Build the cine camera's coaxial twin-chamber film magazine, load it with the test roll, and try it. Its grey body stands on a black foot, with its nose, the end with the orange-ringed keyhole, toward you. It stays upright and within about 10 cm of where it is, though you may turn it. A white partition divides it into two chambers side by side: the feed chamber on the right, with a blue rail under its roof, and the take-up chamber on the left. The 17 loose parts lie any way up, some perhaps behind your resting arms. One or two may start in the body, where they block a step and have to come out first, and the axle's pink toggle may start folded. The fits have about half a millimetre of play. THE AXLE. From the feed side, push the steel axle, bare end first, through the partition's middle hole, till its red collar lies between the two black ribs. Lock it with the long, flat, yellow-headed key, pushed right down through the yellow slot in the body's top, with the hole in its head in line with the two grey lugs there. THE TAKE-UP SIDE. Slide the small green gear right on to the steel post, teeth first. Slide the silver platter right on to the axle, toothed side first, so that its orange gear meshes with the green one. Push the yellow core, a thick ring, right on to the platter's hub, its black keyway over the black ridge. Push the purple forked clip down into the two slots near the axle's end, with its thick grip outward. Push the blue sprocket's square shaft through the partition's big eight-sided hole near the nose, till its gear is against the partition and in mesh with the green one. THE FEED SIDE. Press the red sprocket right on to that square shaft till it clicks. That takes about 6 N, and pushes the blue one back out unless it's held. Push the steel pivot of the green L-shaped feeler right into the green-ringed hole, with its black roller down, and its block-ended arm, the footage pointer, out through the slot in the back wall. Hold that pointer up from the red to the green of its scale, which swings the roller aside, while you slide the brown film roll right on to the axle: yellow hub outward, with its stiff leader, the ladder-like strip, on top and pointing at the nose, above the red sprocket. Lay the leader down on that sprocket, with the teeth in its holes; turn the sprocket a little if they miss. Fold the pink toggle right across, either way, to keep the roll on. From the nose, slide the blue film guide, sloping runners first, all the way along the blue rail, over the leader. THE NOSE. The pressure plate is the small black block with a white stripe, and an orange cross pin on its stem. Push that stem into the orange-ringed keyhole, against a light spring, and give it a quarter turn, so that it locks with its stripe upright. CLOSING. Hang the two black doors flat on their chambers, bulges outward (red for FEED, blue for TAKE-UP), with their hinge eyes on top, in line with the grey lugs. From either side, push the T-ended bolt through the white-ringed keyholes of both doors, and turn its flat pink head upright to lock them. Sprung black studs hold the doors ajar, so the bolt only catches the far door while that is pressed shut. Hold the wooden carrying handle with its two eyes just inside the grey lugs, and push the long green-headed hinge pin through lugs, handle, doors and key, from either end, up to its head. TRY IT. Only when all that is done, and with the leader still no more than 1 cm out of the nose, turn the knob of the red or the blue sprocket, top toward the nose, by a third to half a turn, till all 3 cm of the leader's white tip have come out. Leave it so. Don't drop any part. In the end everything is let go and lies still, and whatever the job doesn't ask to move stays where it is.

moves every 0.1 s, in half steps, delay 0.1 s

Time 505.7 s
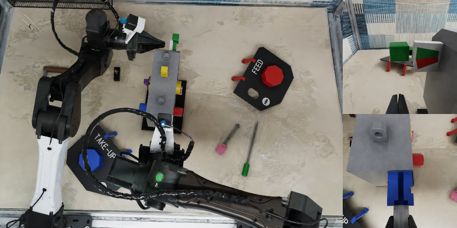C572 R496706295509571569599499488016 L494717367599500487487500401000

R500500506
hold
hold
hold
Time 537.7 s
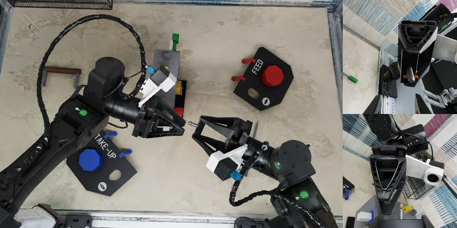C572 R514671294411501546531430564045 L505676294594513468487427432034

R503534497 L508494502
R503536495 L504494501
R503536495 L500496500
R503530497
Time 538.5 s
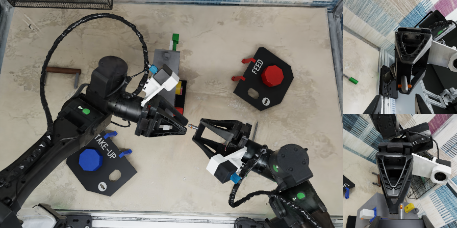C572 R514674293411500546532429563045 L506676294594513468487428432034

R502524499
R502520499
R502512499
R501504498
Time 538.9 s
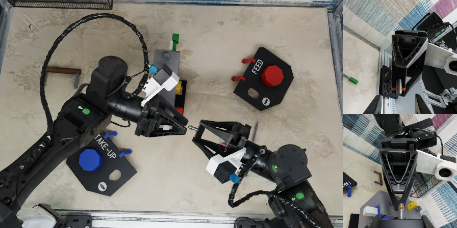C572 R514676293411502546531430564045 L506676294594513468487428432034

hold
hold
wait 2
L518498496504498501500
L531498494508498502500
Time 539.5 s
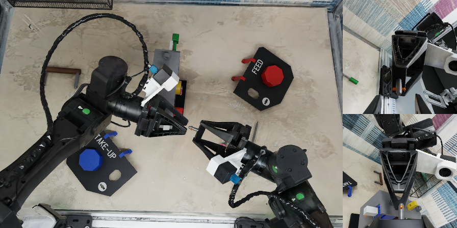C572 R514676293411501546531430564045 L506676294594514468487429431034

L535498493508498502500
L535504495506498502500
L529512501
L527514501
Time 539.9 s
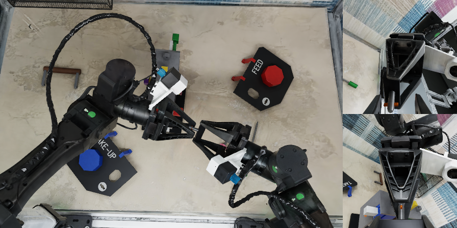C572 R514676293411501546532430564045 L511675292594515468486432428034

L525510500
L520508501
L520508501
L520510501
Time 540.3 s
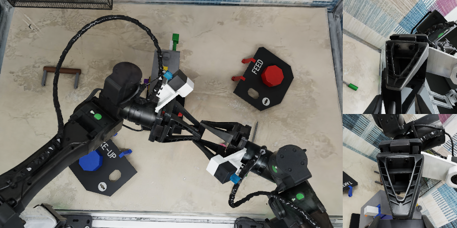C572 R514676293411502546531430564045 L514676291594515469487432428034

L520510501
L516508502
L510506503
L507504504
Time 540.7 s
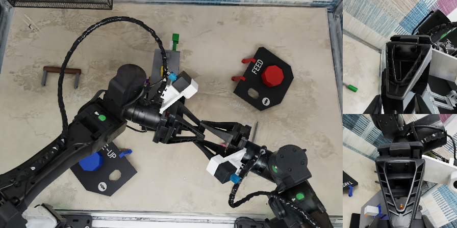C572 R514677293411502546531430564045 L516676291594515469487432428034

L505504503
L505504503
L505504503
L506504502
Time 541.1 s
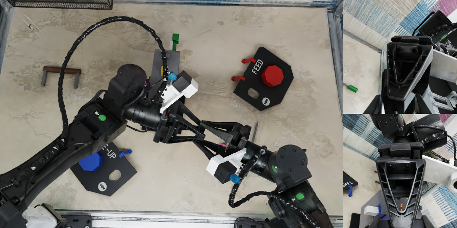C572 R514677293411502546531430564045 L516676291594516469488432428034

L504504501
hold
hold
L500500500500500500465
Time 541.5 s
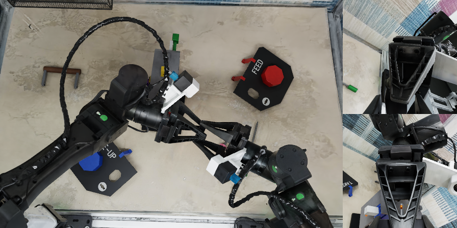C572 R514677293411502546531430564045 L517677291594516469488431428034

L500502500500500500465
L500500500500500500482
L500500500500500500482
L501500498500500500482
L500500500
L500500500
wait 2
R500500500500500500519
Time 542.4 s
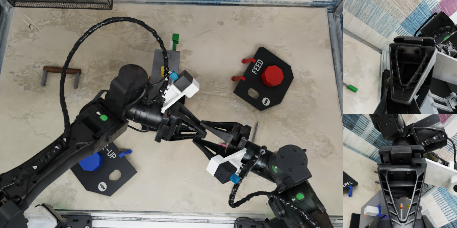C572 R514676293411502546531430564045 L517677291594516469488431429018

R500500500500500500519
R500500500500500500517
hold
hold
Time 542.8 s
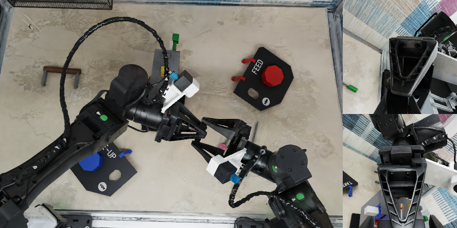C572 R514676293411502546532430564063 L517677291594516470488431429018

hold
R512500495
R526500488
R533500484
R530502479
R520506480
R510510484496494499500
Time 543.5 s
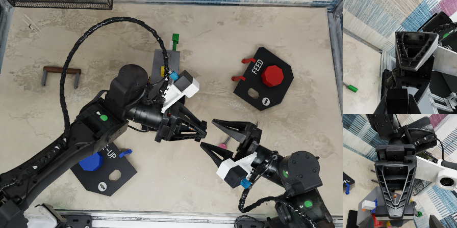C572 R520674291412499548534428561063 L517677291594516470488431429018

R509512488494496498500
R511510489494496498500
R514506487
R514506487
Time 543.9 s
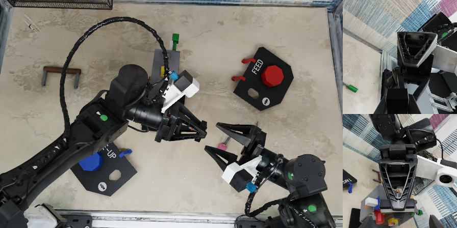C572 R522675289412500547533429562063 L517677291594516470488431429018

R512506487
R507506489
R502506492
R499508496
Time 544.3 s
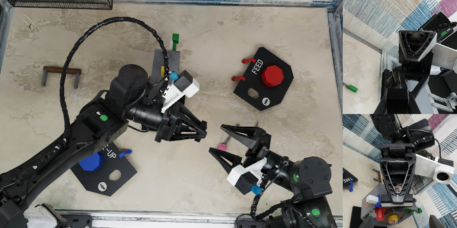C572 R524675288411500546533429562063 L517677291594516470488431429019

R499506496
R501504498
hold
hold
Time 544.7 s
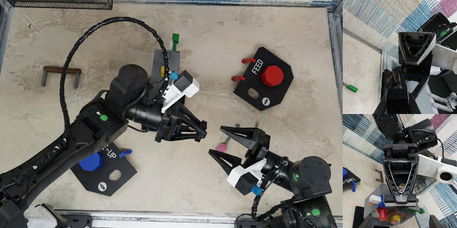C572 R524676288411501546532430564063 L517677291594516470488431429019

hold
hold
R520480493496500499500 L495500488513502497490
R541460484490498497500 L492500475525504492490
R547446479490496499500 L489500470529504491490
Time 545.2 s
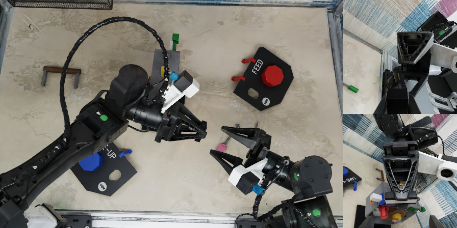C572 R527675289412503548533432565063 L517677291594516469487434426019

R524450465479486501500 L484498460538504489490
R502478453467478501500 L480490457545502485490
R493496450454476502500 L479492455552502483490
R491502456447478504500 L477494454555504482490
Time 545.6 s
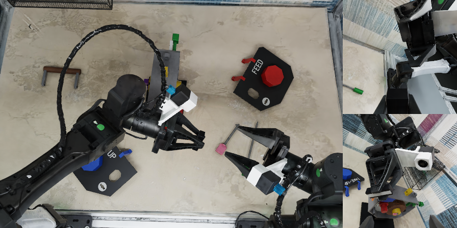C572 R531668284410507544531440574063 L515678284594517470481450416019

R491504456443480505500 L478498459557504482490
R488502453442480507500 L477500461557502482490
R487498449444482508500 L478504459559502483490
R484496444446480508500 L477504461559502483490
